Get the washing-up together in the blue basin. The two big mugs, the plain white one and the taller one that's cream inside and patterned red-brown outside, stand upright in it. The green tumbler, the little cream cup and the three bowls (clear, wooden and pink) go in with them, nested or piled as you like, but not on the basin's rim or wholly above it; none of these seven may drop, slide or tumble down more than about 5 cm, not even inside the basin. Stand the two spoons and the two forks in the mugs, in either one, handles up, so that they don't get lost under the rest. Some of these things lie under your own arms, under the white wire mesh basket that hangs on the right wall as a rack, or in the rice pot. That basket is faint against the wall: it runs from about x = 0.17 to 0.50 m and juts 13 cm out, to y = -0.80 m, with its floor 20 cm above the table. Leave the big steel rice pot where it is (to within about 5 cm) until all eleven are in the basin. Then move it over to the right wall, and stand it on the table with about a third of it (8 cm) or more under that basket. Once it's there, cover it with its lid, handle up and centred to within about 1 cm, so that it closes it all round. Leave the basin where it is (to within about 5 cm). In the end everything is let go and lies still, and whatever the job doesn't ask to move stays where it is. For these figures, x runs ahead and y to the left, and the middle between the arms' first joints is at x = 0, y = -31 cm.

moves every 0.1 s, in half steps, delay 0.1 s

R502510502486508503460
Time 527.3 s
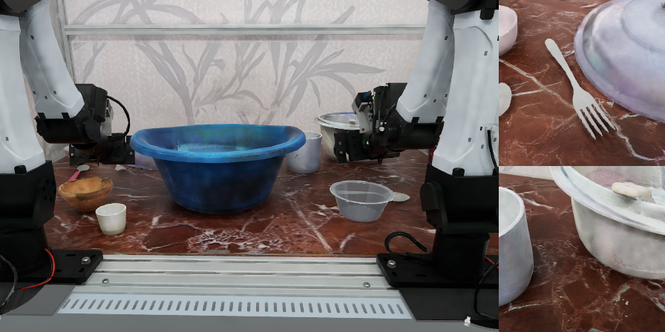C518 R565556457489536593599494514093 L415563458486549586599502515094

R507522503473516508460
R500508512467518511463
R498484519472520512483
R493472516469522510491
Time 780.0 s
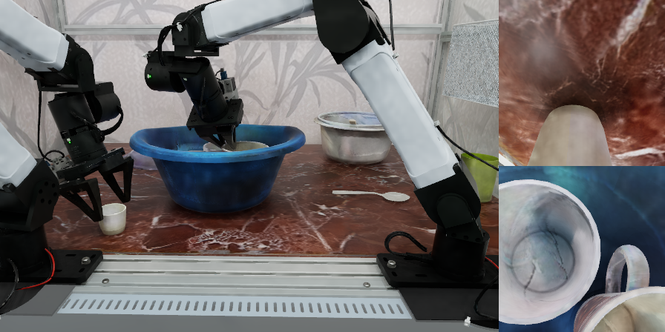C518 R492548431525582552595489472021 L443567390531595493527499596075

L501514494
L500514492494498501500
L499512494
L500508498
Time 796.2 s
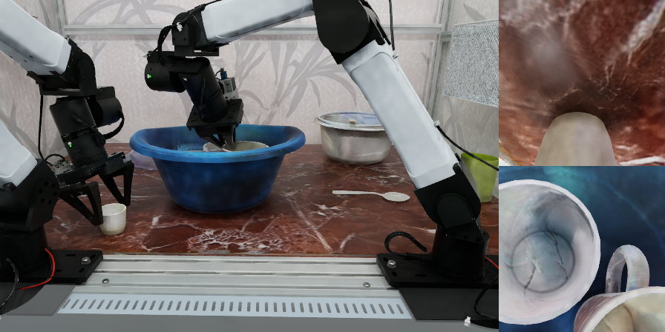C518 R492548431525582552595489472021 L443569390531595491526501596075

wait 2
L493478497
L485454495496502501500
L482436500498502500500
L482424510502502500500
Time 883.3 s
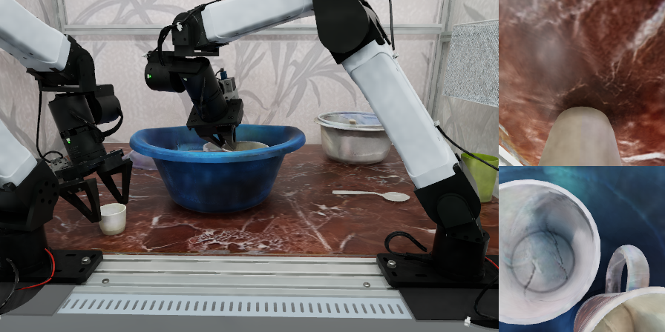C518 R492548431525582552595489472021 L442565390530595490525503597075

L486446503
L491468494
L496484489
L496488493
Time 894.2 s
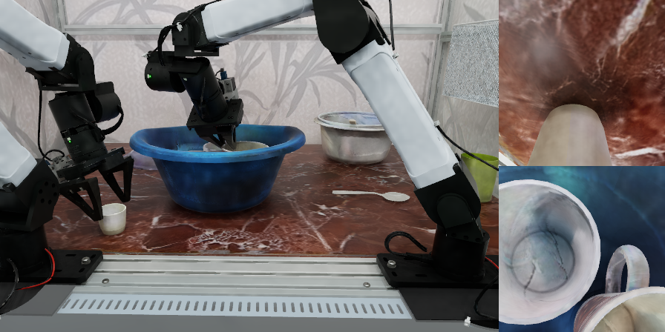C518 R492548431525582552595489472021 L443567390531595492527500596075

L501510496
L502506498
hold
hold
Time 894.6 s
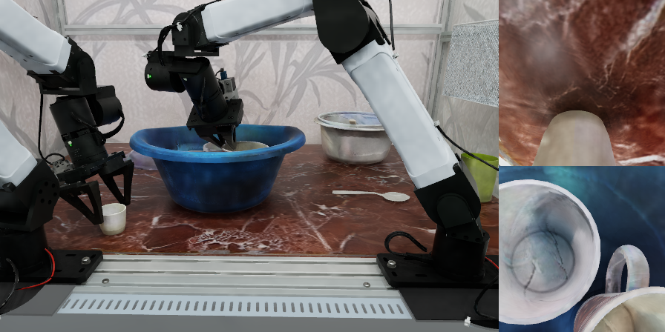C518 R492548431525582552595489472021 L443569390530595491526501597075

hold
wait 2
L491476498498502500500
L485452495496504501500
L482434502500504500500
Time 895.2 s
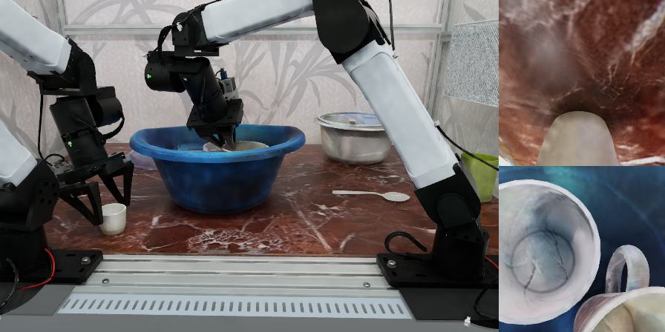C518 R492548431525582552595488472021 L443567389530595489526503597075

L482424510504502499500
L486448501
L490470492
L494486489
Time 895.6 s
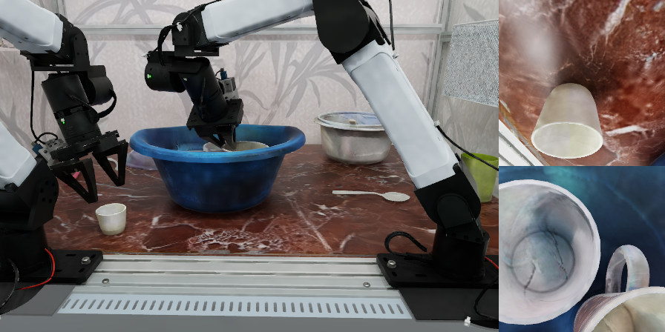C518 R492548431525582552595489472021 L441559391531595491525501597075

L495488495
L496490499
L496490503
L498490502
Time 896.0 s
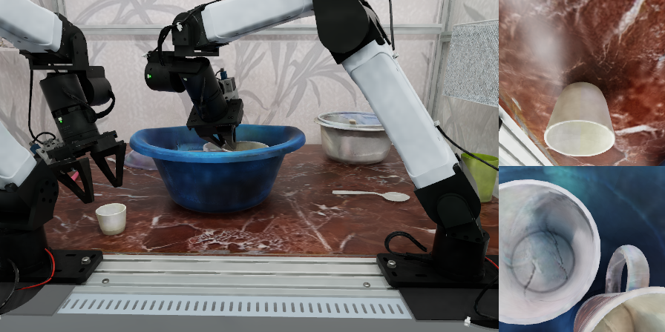C518 R492548431525582552595489472021 L440559390530595490526502597075

L499492504
L500496502
hold
hold
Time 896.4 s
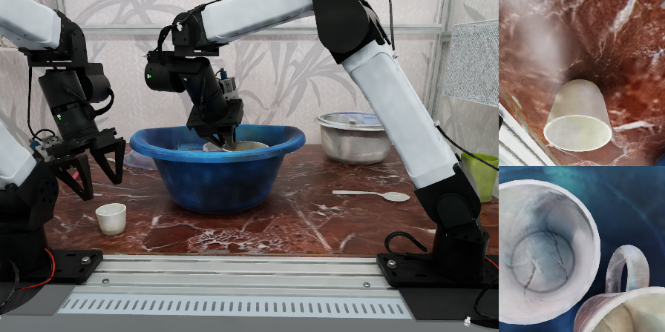C518 R492548431525582552595489472021 L440558390531595490527501596075

hold
L507516503
L511530504502498500500
L513542503
L513542502
L511536502
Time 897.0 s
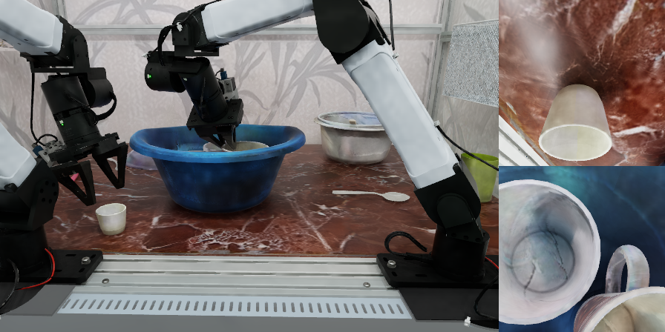C518 R492548431525582552595489472021 L441562390531595491527501596075

L509532502
L508532498
L507532496
L507530496
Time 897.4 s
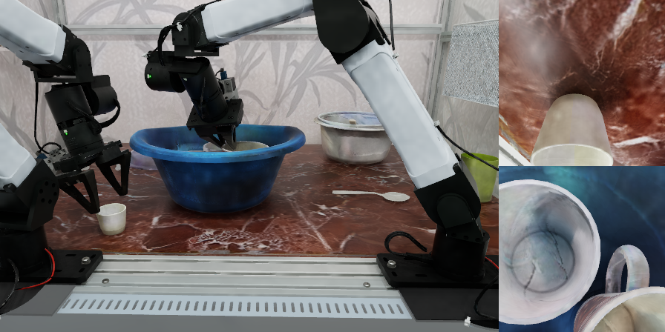C518 R492548431525582552595489472021 L442565390531595492527499596075

L505530495496498501500
L505528495
L503522495
L503518495
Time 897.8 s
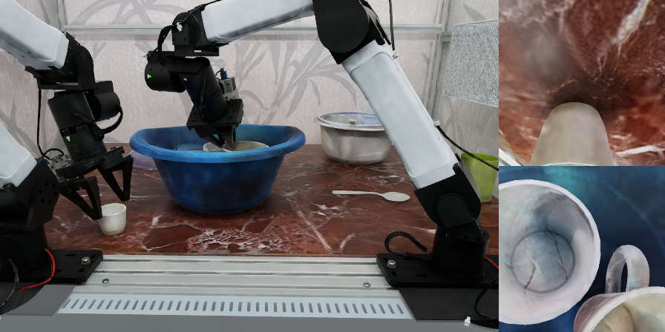C518 R492548431525582552595489472021 L443567390531595492527500596075

L501514496
L501514494
L501514494
L501514494
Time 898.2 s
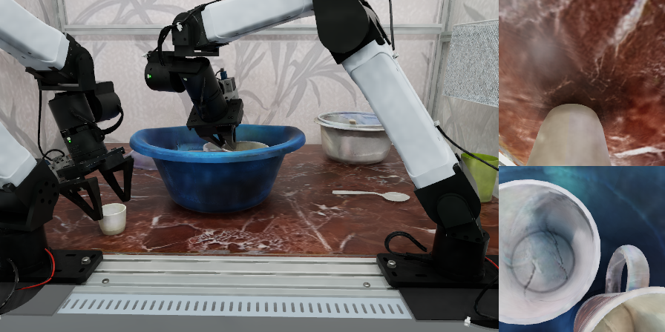C518 R492548431525582552595488472021 L443567390531595492527499596075

L501512494
L502506498
hold
hold
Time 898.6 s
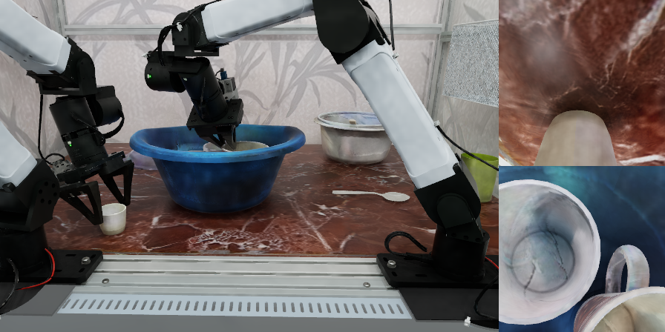C518 R492548431525582552595488472021 L443569390530595491526501597075

hold
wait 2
L491478496498502500500
L484454493496504501500
L482434500498502500500
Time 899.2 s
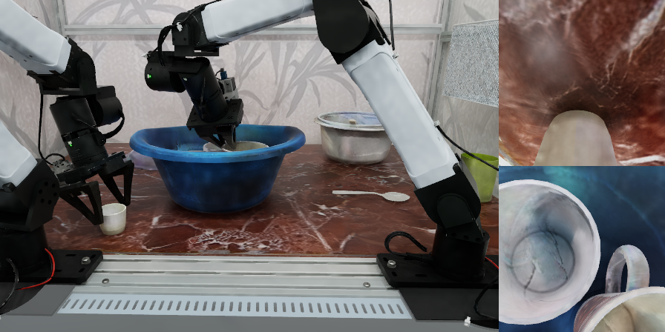C518 R492548431525582552595489472021 L443567389530595489526503597075

L482424510504502499500
L486448501
L490470492
L493486487
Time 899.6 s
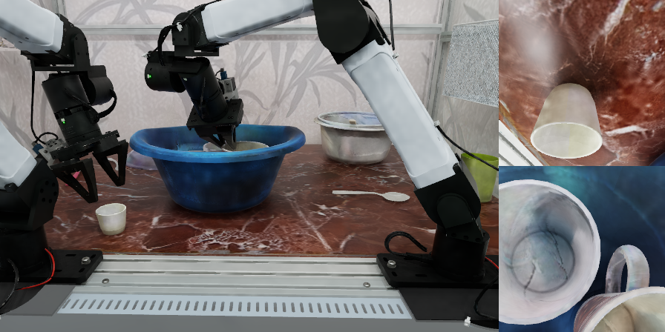C518 R492548431525582552595488472021 L441559391531595491525501597075

L495488495
L496488499
L496488501
L498490502
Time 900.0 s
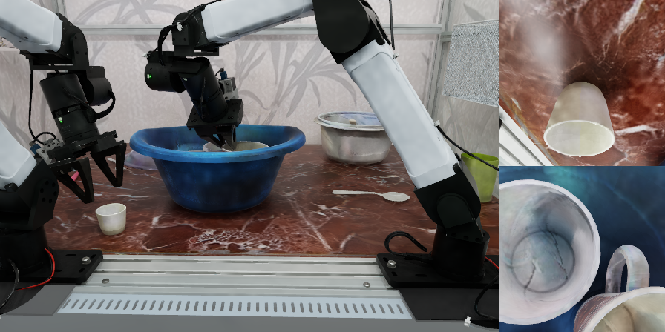C518 R492548431525582552595489472021 L440559390530595490526502597075

L500492502
L500496502
hold
hold
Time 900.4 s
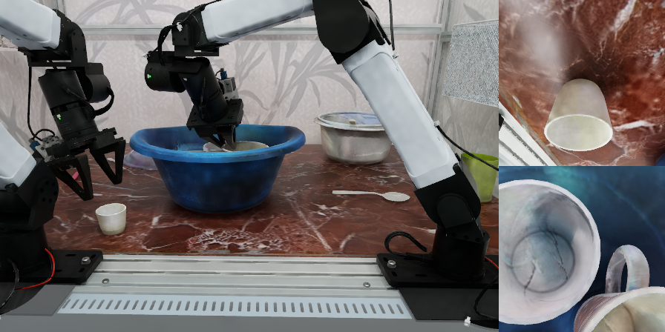C518 R492548431525582552595488472021 L440558390531595490527501596075

hold
L507518503
L511532504502496500500
L513542505
L513542502
L511536504
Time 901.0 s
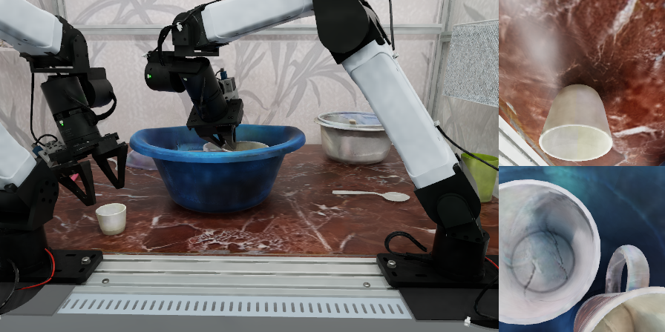C518 R492548431525582552595488472021 L441561390531595491527500596075

L509534502
L507532496
L507532494496498501500
L507530494
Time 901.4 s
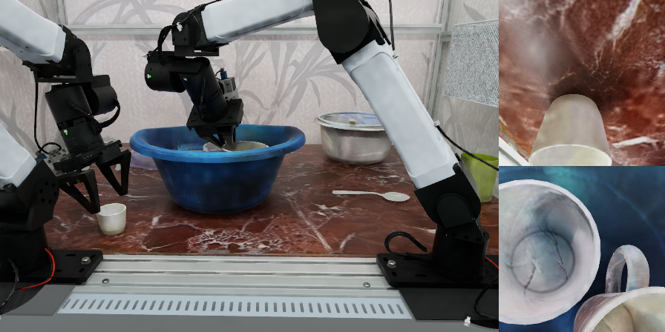C518 R492548431525582552595488472021 L442565390531595492527499596075

L507530494
L505528493
L503522495
L501518496
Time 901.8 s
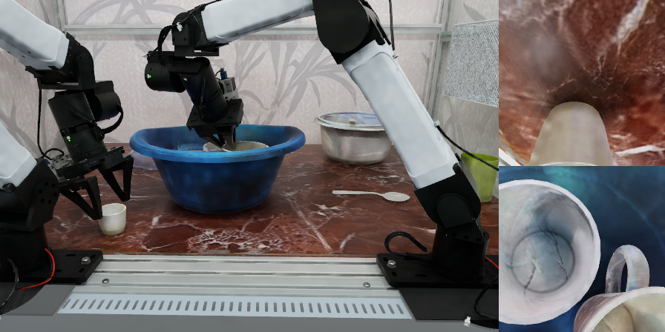C518 R492548431525582552595488472021 L443567390531595492527500596075

L501514496
L501514494
L501514494
L500514492
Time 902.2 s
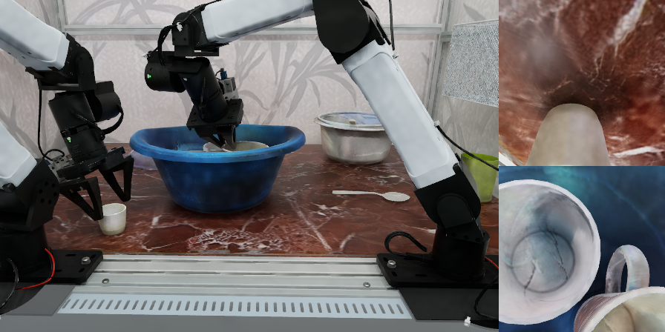C518 R492548431525582552595488472021 L443567390531595492527499596075

L501512494
L501506496
hold
hold
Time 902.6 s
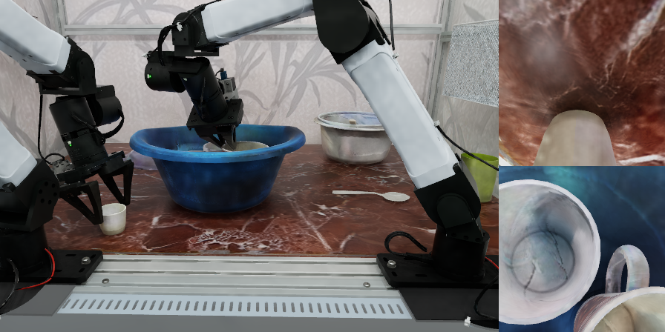C518 R492548431525582552595488472021 L443568390531595491526501597075

hold
hold
L491478498498502500500
L485454495496504501500
L482434500498504500500
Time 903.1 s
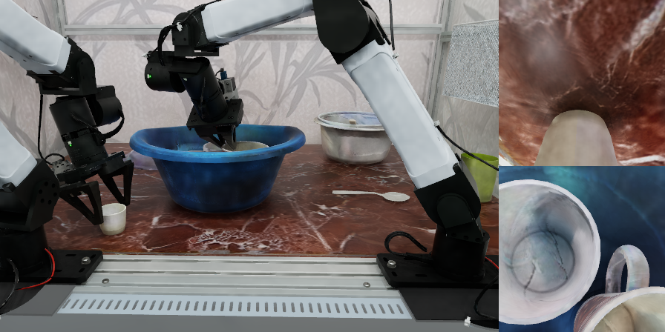C518 R492548431525582552595488472021 L443567389530595489525503597075

L482424510502502500500
L486446501
L491470494
L494486489
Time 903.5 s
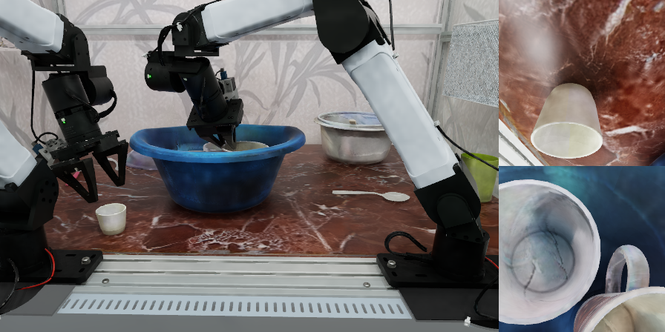C518 R492548431525582552595488472021 L441559391531595491525501597075

L495488495
L496488499
L498488500
L498490502
